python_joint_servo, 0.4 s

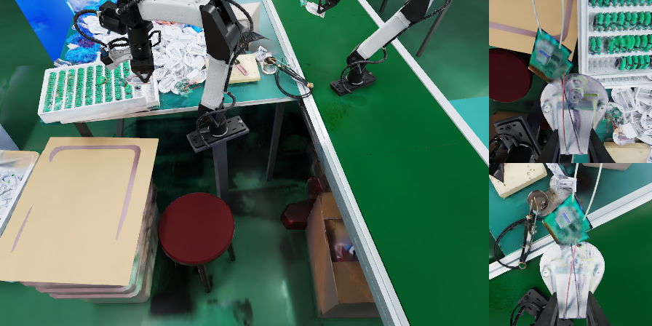R joints 29 63 78 -84 0 -18, 183 -208 263, 32 18 -93, 71 -70 11, 25. L joints 43 77 73 -77 0 -33, 182 478 191, 12 10 -99, 96 -25 10, 25. Camera -664 572 818, 51 -29 -81, -47 -88 2
right.servo_j([0.500, 1.099, 1.368, -1.462, -0.005, -0.306])
right.gripper.move(0.025)
left.servo_j([0.746, 1.345, 1.276, -1.343, 0.007, -0.577])
left.gripper.move(0.025)

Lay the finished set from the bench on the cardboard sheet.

right.servo_j([0.668, 1.205, 1.433, -1.417, -0.006, -0.172])
right.gripper.move(0.000)
left.servo_j([0.919, 1.432, 1.273, -1.255, -0.002, -0.306])
left.gripper.move(0.000)
